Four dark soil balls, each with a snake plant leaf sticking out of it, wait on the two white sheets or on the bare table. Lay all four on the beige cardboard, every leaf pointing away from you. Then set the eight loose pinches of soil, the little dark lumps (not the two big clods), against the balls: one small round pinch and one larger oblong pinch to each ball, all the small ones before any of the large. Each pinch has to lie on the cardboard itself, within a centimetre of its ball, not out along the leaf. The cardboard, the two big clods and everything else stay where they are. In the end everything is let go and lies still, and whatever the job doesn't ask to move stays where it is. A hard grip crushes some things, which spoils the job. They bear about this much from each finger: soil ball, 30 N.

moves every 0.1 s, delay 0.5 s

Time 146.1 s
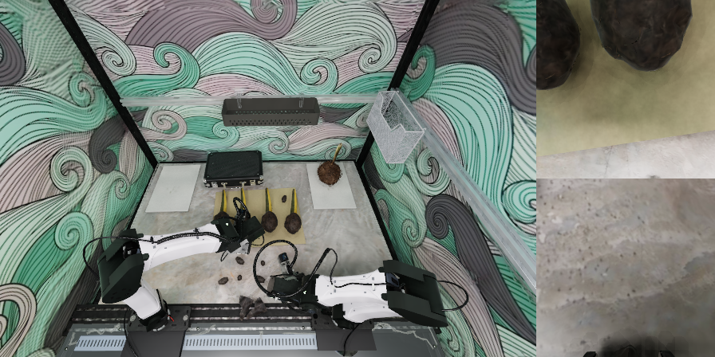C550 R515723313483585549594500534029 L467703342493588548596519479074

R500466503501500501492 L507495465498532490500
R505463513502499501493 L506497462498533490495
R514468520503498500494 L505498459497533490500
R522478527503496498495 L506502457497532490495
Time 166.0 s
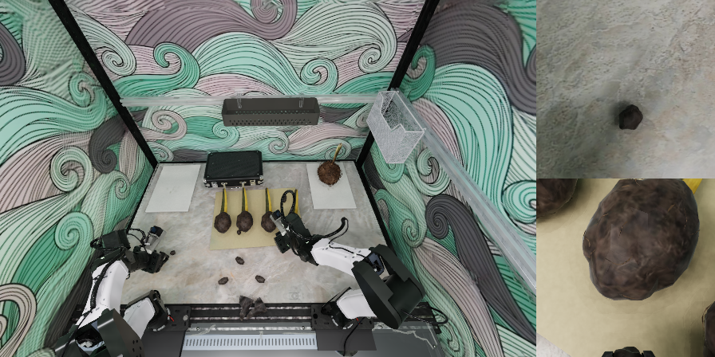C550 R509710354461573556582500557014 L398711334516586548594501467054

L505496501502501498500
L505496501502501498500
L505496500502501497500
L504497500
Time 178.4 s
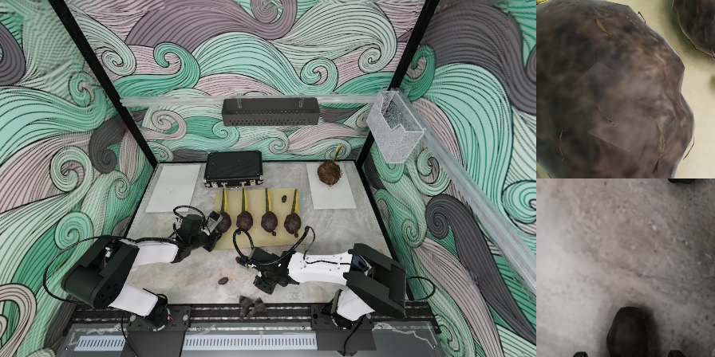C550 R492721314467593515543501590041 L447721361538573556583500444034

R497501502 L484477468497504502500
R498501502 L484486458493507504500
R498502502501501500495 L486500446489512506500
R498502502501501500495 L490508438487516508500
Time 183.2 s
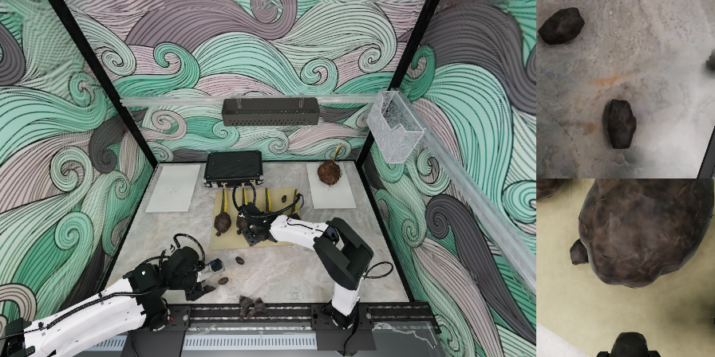C550 R483710355471588537580501559019 L450709310549585520536501407058

L509513506500493499500
L512515510501490499500
L514514513502489498500
L515511516503488497500
L515508517504490496500
L515506516505492496500
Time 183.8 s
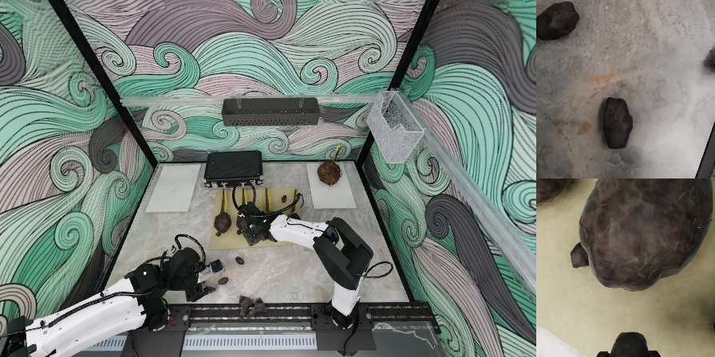C550 R483709355471588537581501559019 L451712309548586518537499407058

L514505515505494496500
L513504514505496496500
L512503513505497497500
L511503512504498497500
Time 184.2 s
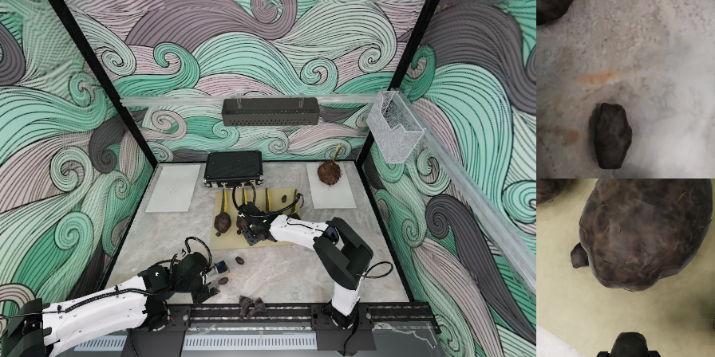C550 R483709355471588537580501559019 L453719309545587520544497410058

L510501510504498497500
L508500509504498497500
L506498508504498498495
L504499507503498499495
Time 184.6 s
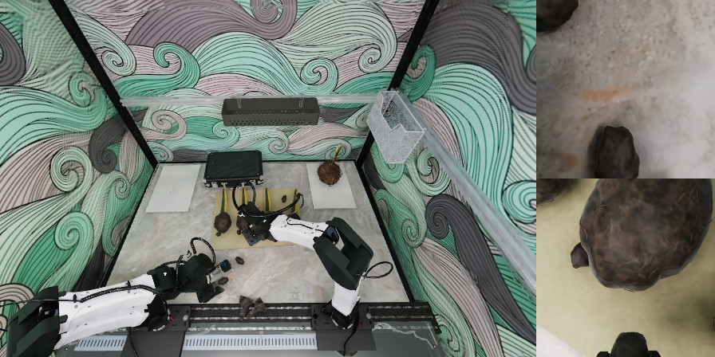C550 R483709355471588537580501559019 L455722311545587521547497412058

L503498506503498499490
L503498506503498499490
L503498506503498499490
L503498505503498499490
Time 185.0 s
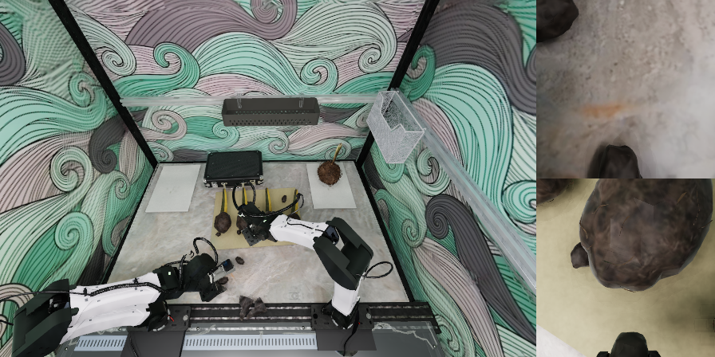C550 R483709355471588537580501560019 L457723312546586522547498412057

L502499504502499500490
L501500503501499500490
L500500502501499500490
L500499502501499500490
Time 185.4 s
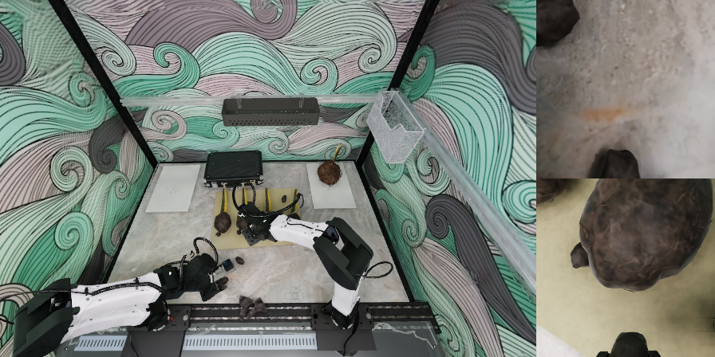C550 R483709355471588537580501560019 L457723313546586523547498412043

L500499501500500500490
L500499500500500500490
L500499499500501500490
L500499499500501500490
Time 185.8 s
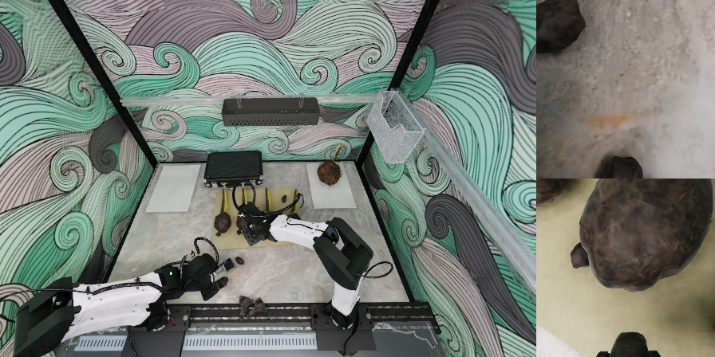C550 R483709355471588537580501560019 L458723313546585525548500412028

L500499500500500500495
L500500499500500500495
L500500500500500500495
L500500500500500500505
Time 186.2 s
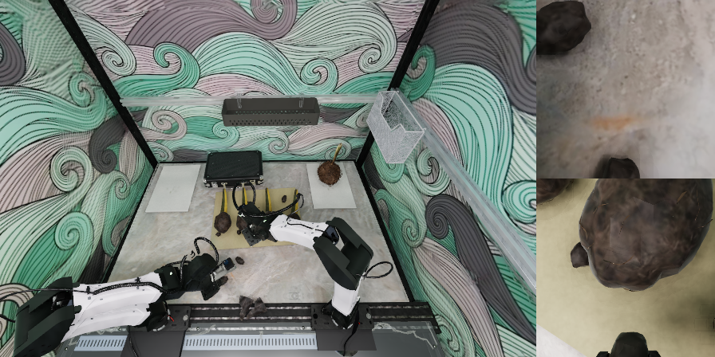C550 R483709355471588537580501560019 L458723314546585525549500413019

hold
hold
hold
hold
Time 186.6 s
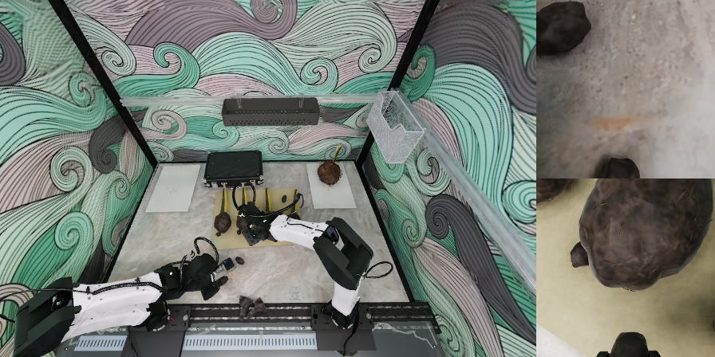C550 R483709355471588537580501560019 L458723314546585526549500413019

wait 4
L500494500
L500489500
L500477502499498500500
L502466504499495500500
L502465513499487500500
L499473519499480501500
L496485522498475503500
L495491525497473503500
L497491527498471502500
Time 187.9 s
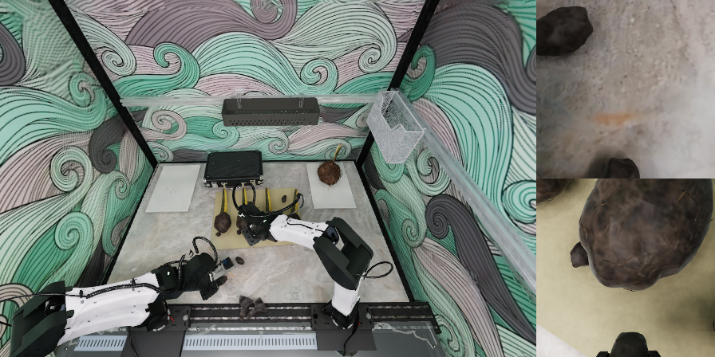C550 R483709355471588537580501560019 L458718314547584526549500413019

L498491528499470501500
L499489529501470500500
L499490529501469500500
L498491527501471500500
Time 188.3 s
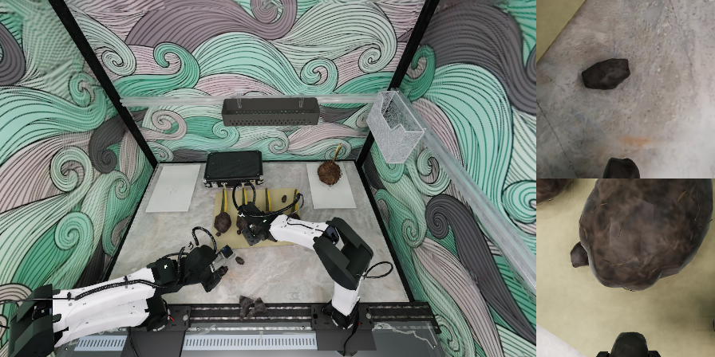C550 R483709355471588537580501560019 L459711320541584534565499424019

L497492525501473500500
L496493521501477500500
L496495515501484501500
L495496513501486501500
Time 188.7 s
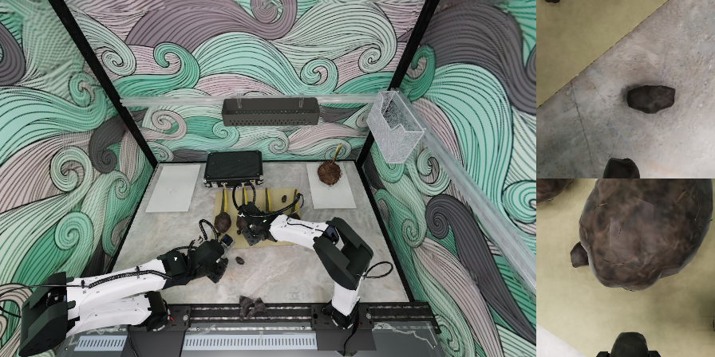C550 R483709355471588537580501560019 L460709327529586543583499444019

L495496513501487502500
L496496514501486502500
L496496515501486502500
L495496515501486502500
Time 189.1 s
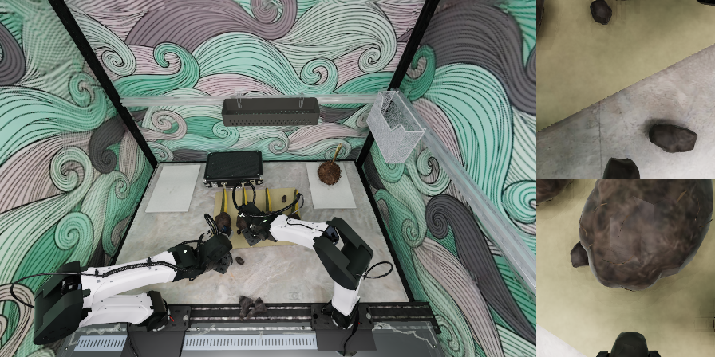C550 R483709355471588537580501560019 L460707333521585548593498463019

L494497512501488502500
L494497509501492502500
L494498507501494502500
L494498506501496502500
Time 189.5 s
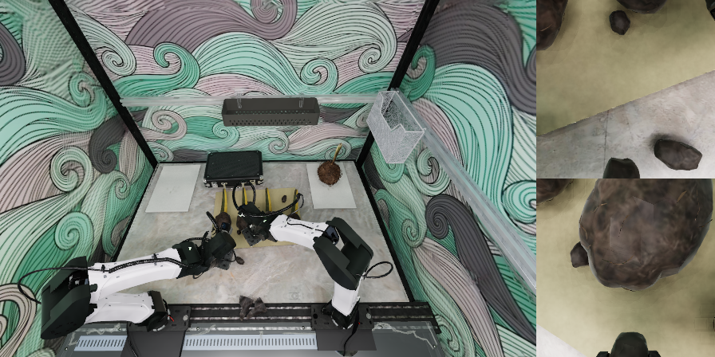C550 R483709355471588537580501560019 L461707335516585549596498472019

L495498506501496502500
L495498506501497502500
L496498505501497502500
L498499503
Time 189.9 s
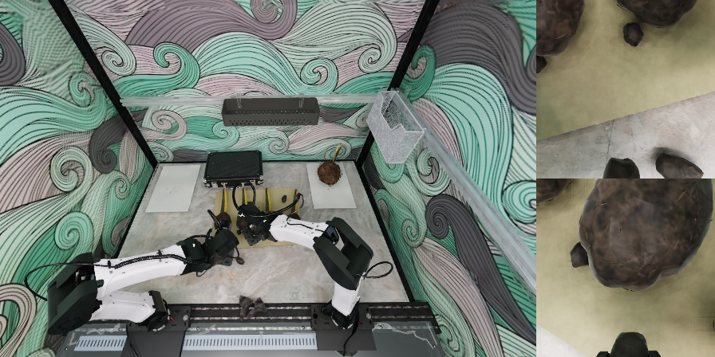C550 R483709355471588537580501560019 L461707336513585550598498479019

hold
hold
hold
hold
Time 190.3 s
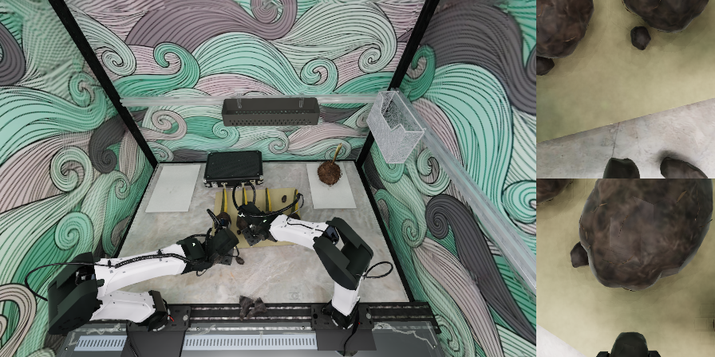C550 R483709355471588537580501560019 L460706338511585551598499481019

hold
R499505502
R498510504
R497516507500501499500
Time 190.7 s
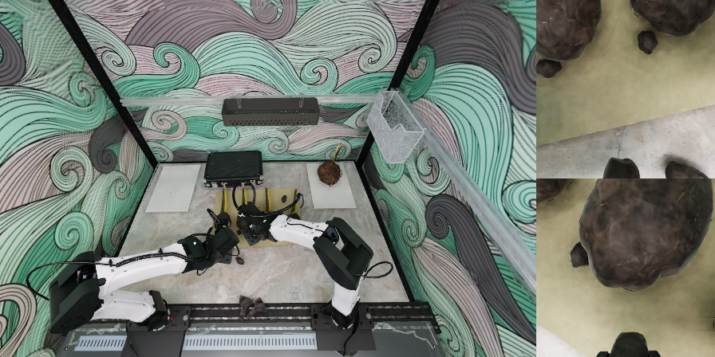C550 R483710355471588537580501560019 L459706338509585552598500482019

R495520509
R494519510
R493515511
R492510511503500502500
R492509510503500502500
R493507509503500502500
R494507509503500502500
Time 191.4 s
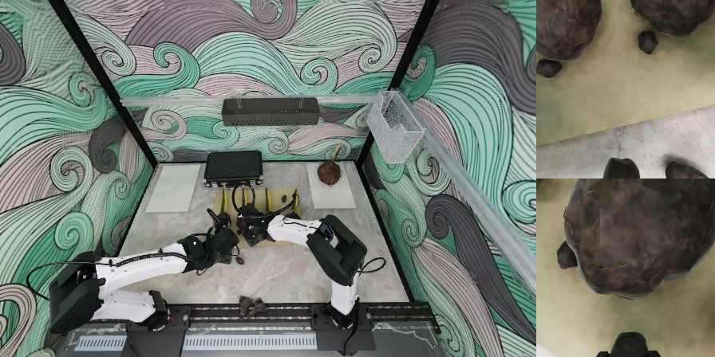C550 R483716356474590535581500559019 L459706338509585552598500482019

R495505508
R496503506
R496502504
R497501503
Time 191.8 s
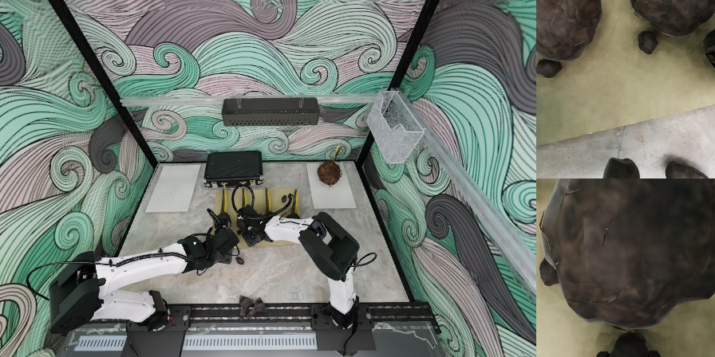C550 R482720358474590536581500559019 L459706338509585552598500482019

R498501503
R498501503
R498501502501499500519
R499501502501499500519
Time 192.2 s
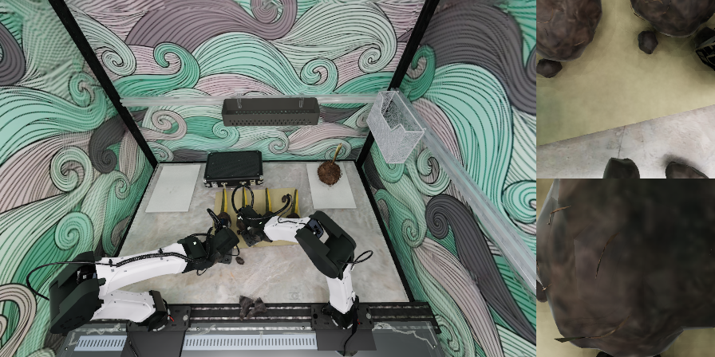C550 R481721359473589537581501558019 L459706338509585552598500482019

R499500502501500500512
hold
hold
hold
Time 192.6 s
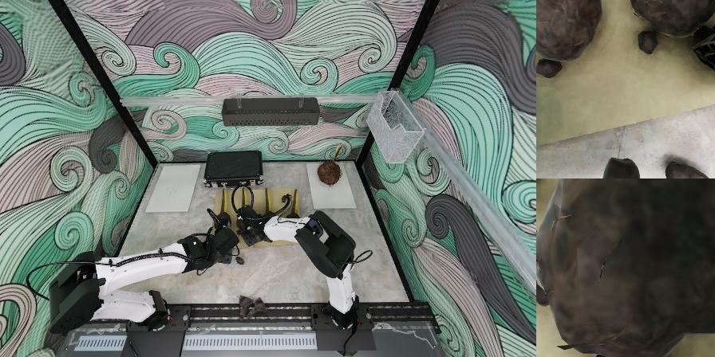C550 R480721360472589537581501559025 L459706338509585552598500482019

hold
hold
R502495498
R504490497
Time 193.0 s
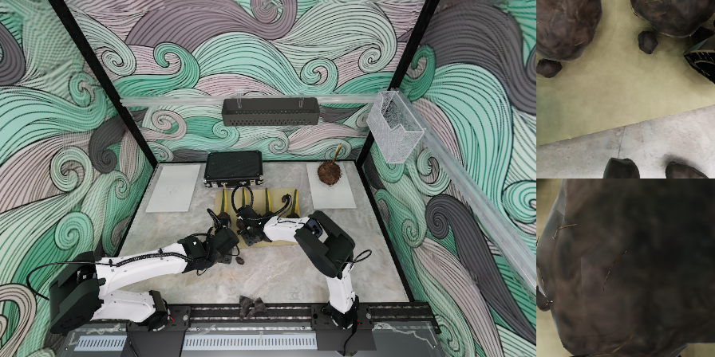C550 R480721360472588538581500559037 L459706338509585552598500482019

R509476493499501500500 L500500501
R513463489500503500500 L500499502
R514452488500504501500 L500499502500499500500
R516446490501508502500 L501498509500494500500
R518449489500511501500 L500497515500489500500
R524456493499515500500 L498497521500482501500
R530460497499517500500 L494497524500477501500
R534468508499519500500 L491504524500474502500
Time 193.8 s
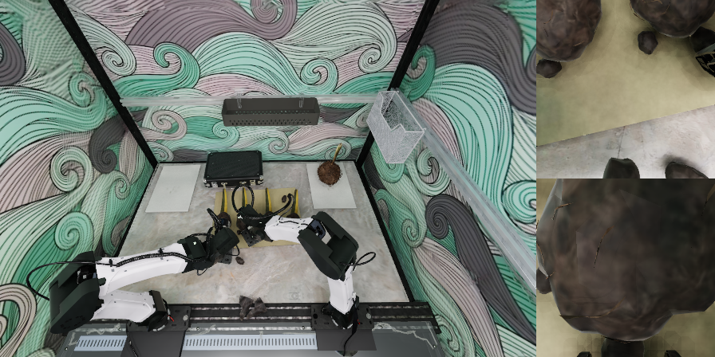C550 R483715358473589538581499558037 L459706338509585552598500482019

R538474517500521500500 L488510522500473502500
R538482526500522500500 L485517517500478503500
R536488528500521500500 L485519513500483502500
R533493530500521500500 L486513509500489502500
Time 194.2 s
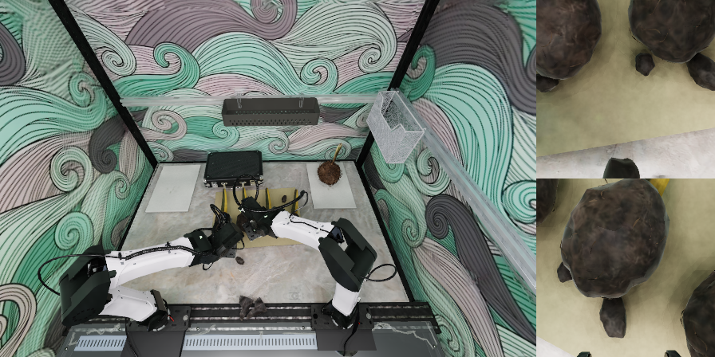C550 R486701358476587542587500549037 L462705344504585552600499495019

R531499531500521500500 L491507507501494501500
R531504530499521499500 L494502505502496501500
R531504530499521499500 L495501503502498501500
R530505531500521499505 L494501503
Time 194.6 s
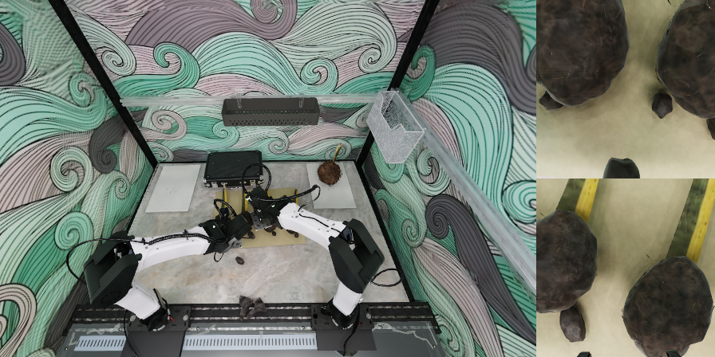C550 R497695367484586548595500530037 L461709350492586551599500516019

R529508532501521500505 L494502502
R527511530500520500500 L494502501
R523518526500518500500 L494502501
R517520522501516500500 L494503500
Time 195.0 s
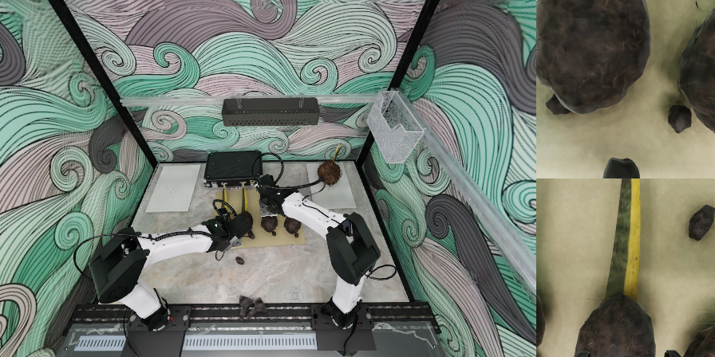C550 R505695379494586551599500510037 L460710351490586551598500520019

R513520517501513500500 L495503499
R509517515502511500500 L496503498
R507511514502510501500 L497503498
R506507512503508501500 L498502498
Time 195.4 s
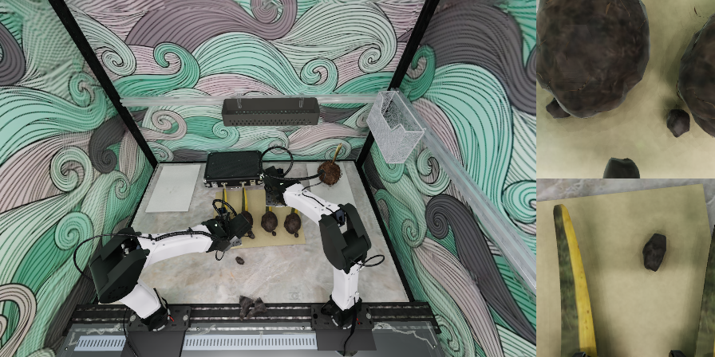C550 R513698390504586551600500491041 L460710352489585552598500521019

R506506510502506501500
R505506508502505500500
R505507507501504500500
R504507506501504500500
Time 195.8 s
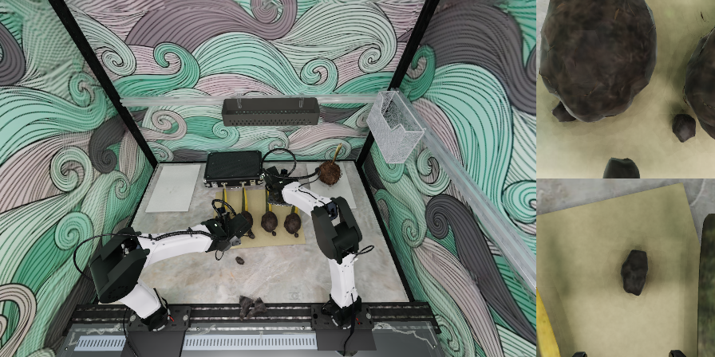C550 R516706395510586550598499481041 L459710352488585552598500521019

R504506505501504500500
R504504504501504500500
R504503503501503500500
R504501503
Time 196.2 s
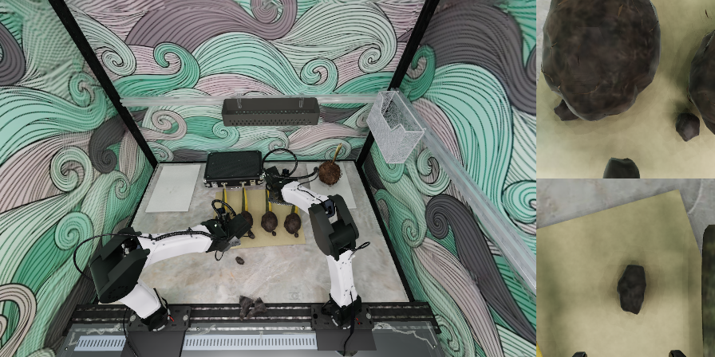C550 R517708397512585551598500478041 L459711352488585552598501521019

R504501502
R503501501
R503501500
R503501500
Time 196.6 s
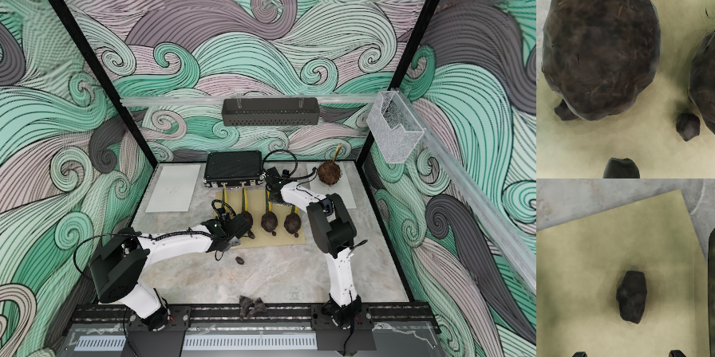C550 R517710399512585551597500477041 L459711352488585552598501521019

R503501500
R503501500
R502501500
hold
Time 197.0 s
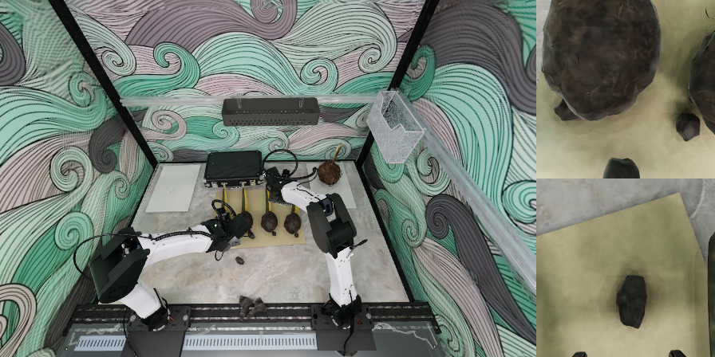C550 R517710399512585551597500476041 L459711352488585552598501521019

hold
hold
hold
R501503501 L500504502499497500500
R502506504 L500507504499495500500
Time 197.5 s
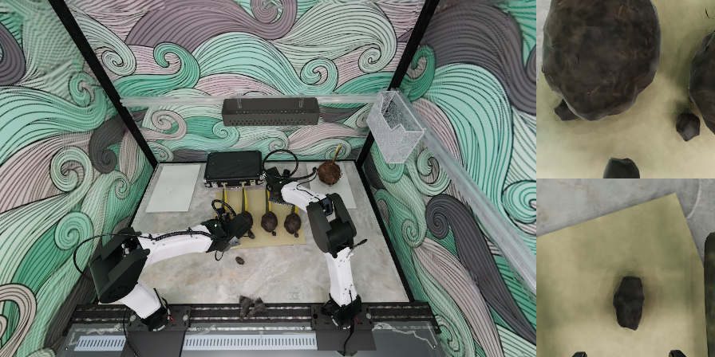C550 R518710399513585551597500475041 L459711352488585552598501521019

R502510506 L500511508500490500500
R502511508 L501512511500487499500
R501511508 L503509514502486498500
R500509509501500500500 L503506515503485498500
R499508509 L502505514503488498500
R498507509 L502506513503491499500
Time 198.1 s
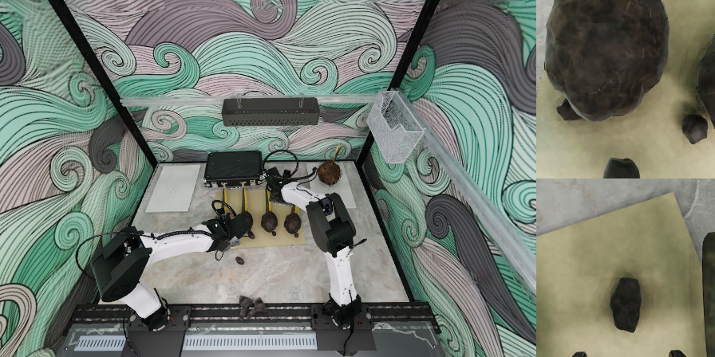C550 R519712400514585550596500474041 L458714352485586549597503525019

R499507508 L501506512503495499500
R500507508 L502505512503497499500
R500506507 L504504512503498498500
R500506507 L504504512503499498500
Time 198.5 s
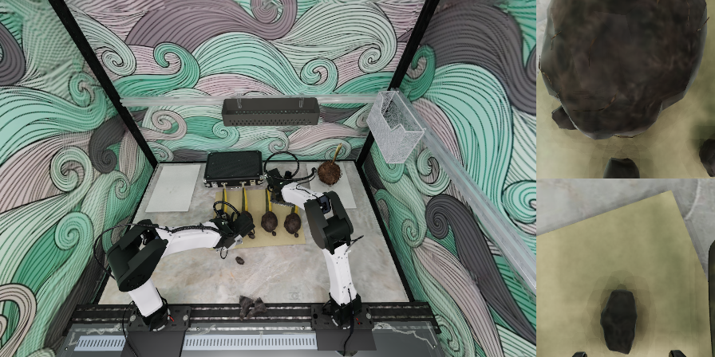C550 R520716402515585550596499472041 L458718355479586547593502537019

R499506506 L504503510503500499500
R499506506 L504502508
R499506506 L504502506
R499505506 L503501505
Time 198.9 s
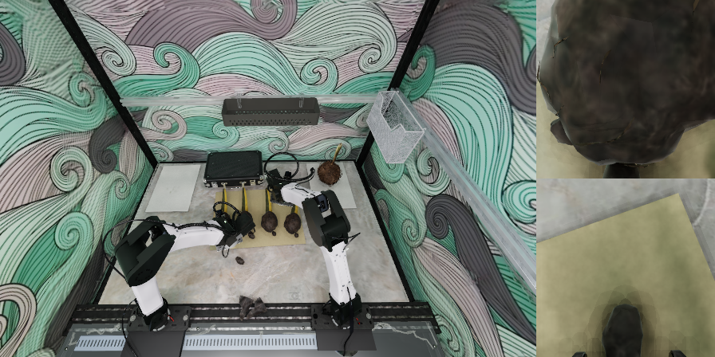C550 R520719404515585550596500472041 L456721356477586545591503541019

R498503504 L502501504
R498501503 L502501504
R497500501501497500500 L502501504502500500519
R497500501500497500500 L502500503501500501519
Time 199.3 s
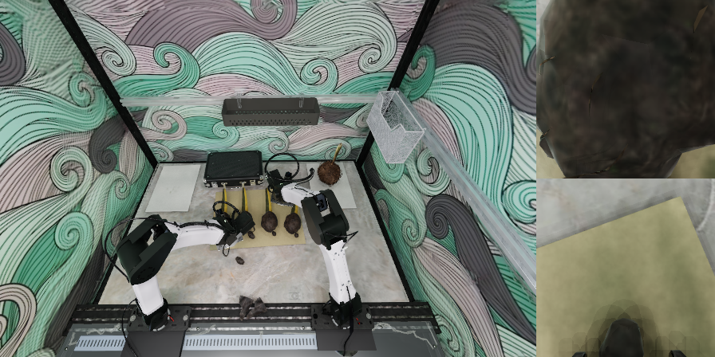C550 R520721405515585550596500471041 L456722358477586546591501542019

R497500501 L501500503501500500512
R498501500 L501499502
R498501500 L502498502
R498501500 L502498501
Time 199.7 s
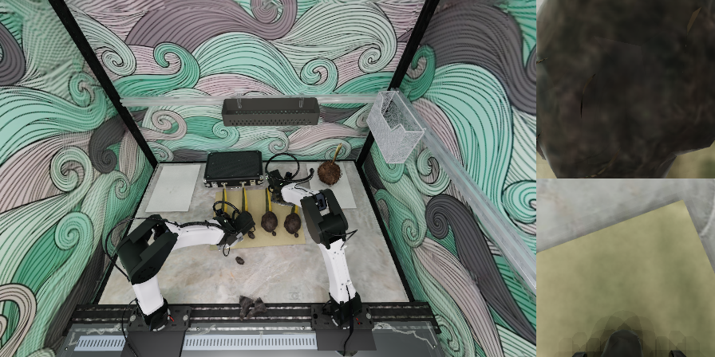C550 R521721406515585550596500471041 L457722358478586547591501542026

R498500500500499501495 L501498501
R498500499500499501495 L501498501
R499501499500500501490 L501498501
R499501499500500501490 L501498501
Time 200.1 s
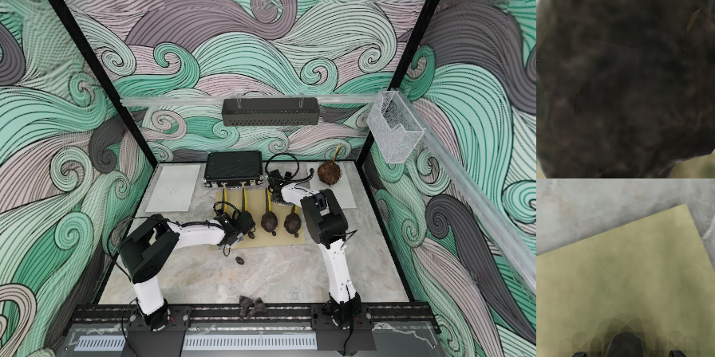C550 R521721406515585551596499472041 L457723358477585547591501542037

R500501499500500500490 L501498501
R500501498500500500490 L501498501
R501501498499500500490
R501501498499500500490
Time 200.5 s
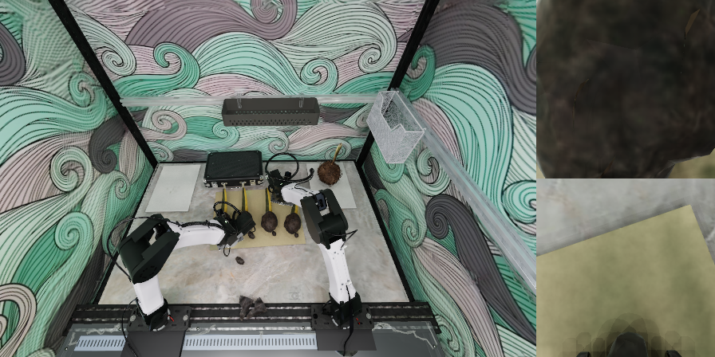C550 R520721407514585551596500473034 L457723358477585547591501542037

R501501498499500500490
R501501498499500500490
R501501498499500500495
R501501498499500500495
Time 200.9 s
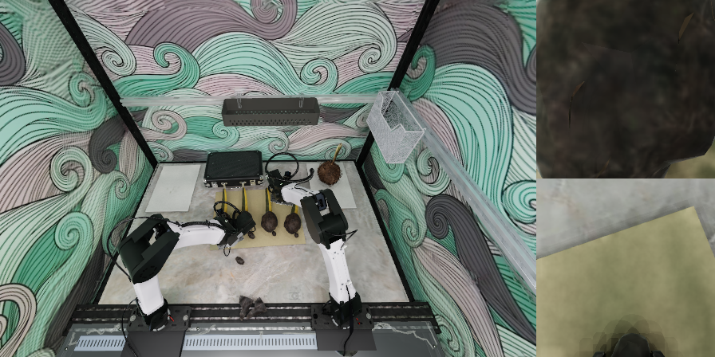C550 R520721407514585551596500474021 L457722359477585547591501542037

R501501498499500500495 L501495497
R501501498499500499505 L502491495
R501501498 L505478488500502499500
R501501498 L506466481501503499500
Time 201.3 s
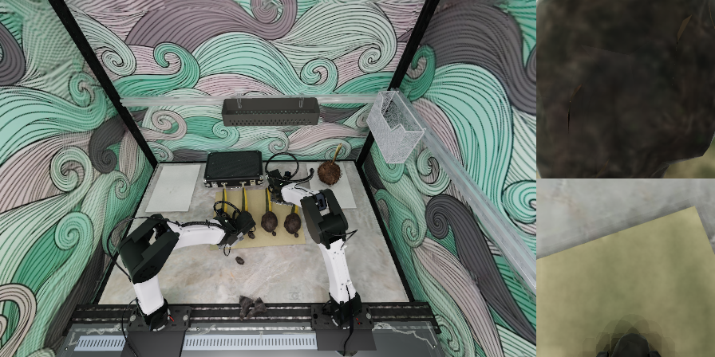C550 R520721407514585551596501474019 L457722359477585547591501542037

R501501498 L506461479501504498500
R501499498 L498461480502508496505
R501497498 L486465483501512496505
R501488496 L475470484501517495510
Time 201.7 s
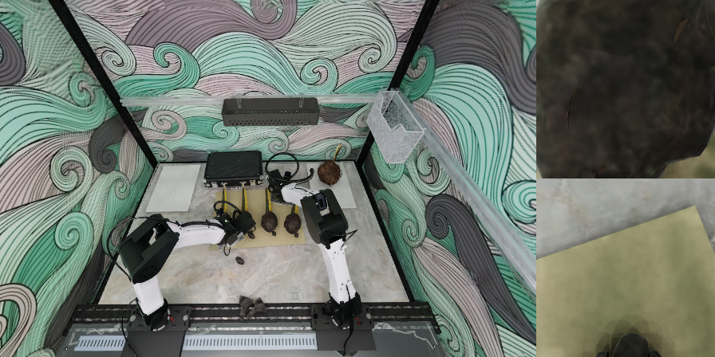C550 R520721407513585551596501474019 L457721359477585547591501542037

R501477495 L470475485499521494508
R500463494500501500500 L470480488498524493513
R500450493 L475481491499528492509
R497439493504502501500 L479482491499530491513
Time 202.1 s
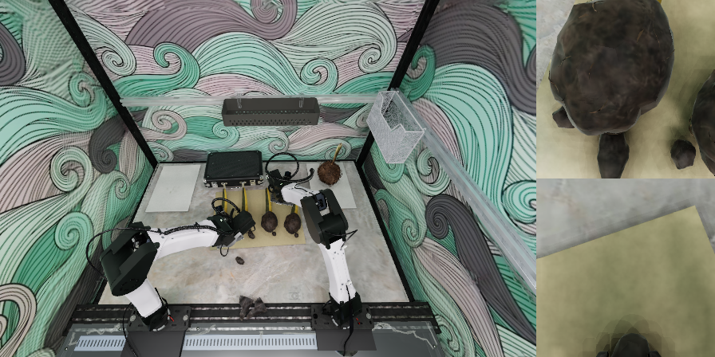C550 R520721407513585551596501474019 L458707354485584553593494535042

R495432493506503502500 L482483491498532491509
R493440482506504502500 L484483490498532491512
R491452471506504502500 L485485487496532492508
R491463464505504501500 L489487484496531492500
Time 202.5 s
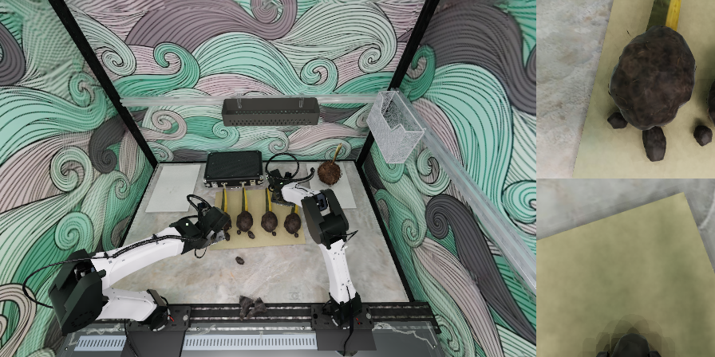C550 R521720403516587546596496474019 L445697352499583555597487520057

R494476459504505500500 L499489486497526493506
R495482460504506500500 L508488489499521493506
R496486461504507501500 L511488492500517494500
R496485460505507501500 L511491494501512494500
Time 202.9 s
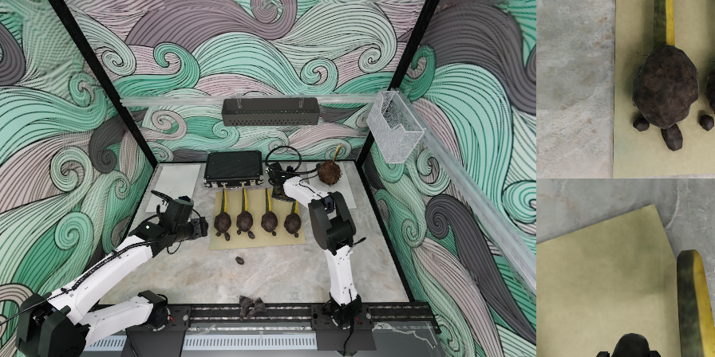C550 R520705399515587548596499472019 L432689352516582555598480501073

R495484461506507502500 L509492497502508495500
R495484462507507502500 L511494498502506495500
R495484462507507501500 L510494499502505495500
R496486461506508501500 L509494500502504495500
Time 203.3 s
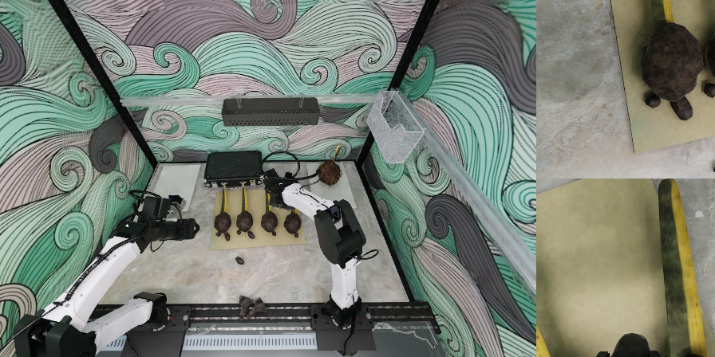C550 R518703384517587546596497471019 L429687349527584547596477486078

R497487462506508501500 L509494500502504496500
R499490462505508501500 L507495501502503496500
R500492464505507501500 L505496501501502497500
R501492475505506501500 L504497502
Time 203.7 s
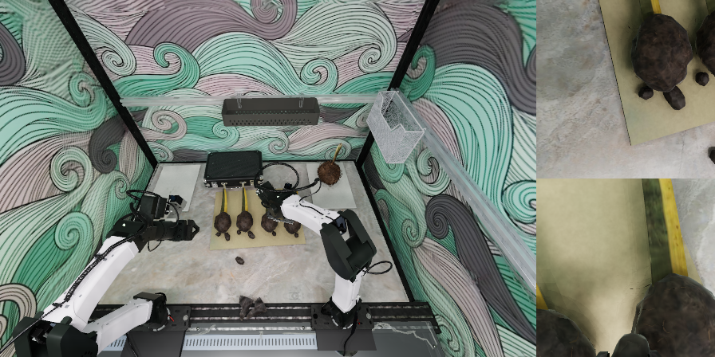C550 R516702369518587545595497468019 L429687348529584546595476483078

R503499484505506501500 L502497503
R504504492506506501500 L500498503
R504508494506505501500 L500498503
R500503498506504502500 L500500502
